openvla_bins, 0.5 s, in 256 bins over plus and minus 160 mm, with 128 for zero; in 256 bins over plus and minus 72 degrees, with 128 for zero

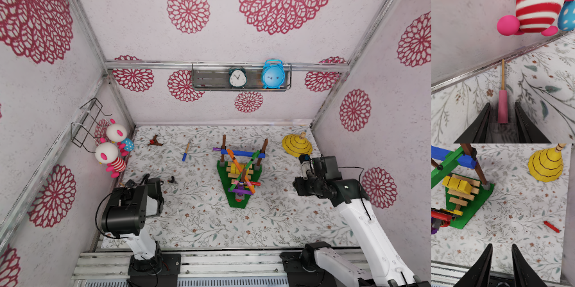R 335 164 773, -10 14 98, 99 -12 12, 31. L -391 243 934, -77 -4 63, 49 -67 55, 40. Camera 909, 2 -62 -79

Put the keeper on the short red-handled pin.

128 128 128 128 128 128 88 128 128 128 128 128 128 111
